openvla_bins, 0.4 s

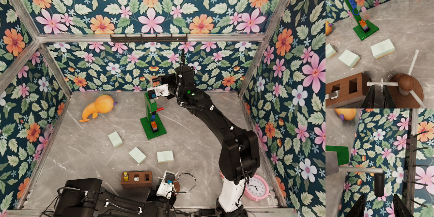R -8 -123 834, -56 -36 74, -15 -84 -52, 40. L -2 306 753, 5 -38 92, 95 31 8, 13. Camera 885, -1 -64 -77

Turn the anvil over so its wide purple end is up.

128 128 128 128 128 128 109 126 134 115 128 128 128 33
